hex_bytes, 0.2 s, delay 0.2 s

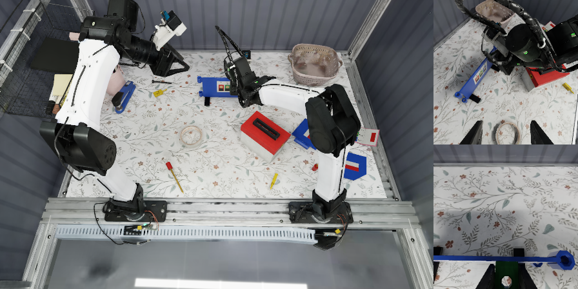R 91 722 657, 3 63 78, 100 -1 -3, 20. L -106 513 539, 75 60 27, 43 -13 -90, 44. Camera 840, -1 88 47, 100 1 0

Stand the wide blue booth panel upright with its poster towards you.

8028017C28008008007D480080080080080080084E
